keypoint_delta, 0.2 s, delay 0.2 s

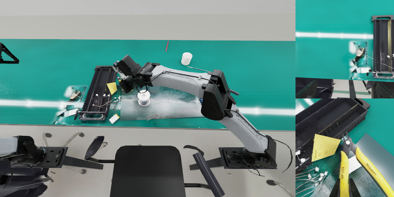R -127 521 421, -48 76 44, 69 1 73, 16. L -519 287 343, 1 89 45, 100 0 -2, 95. Camera 597, -1 85 53, 100 1 0

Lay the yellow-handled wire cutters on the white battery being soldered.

R497541503521508510500507487 L500500500505500500496500500
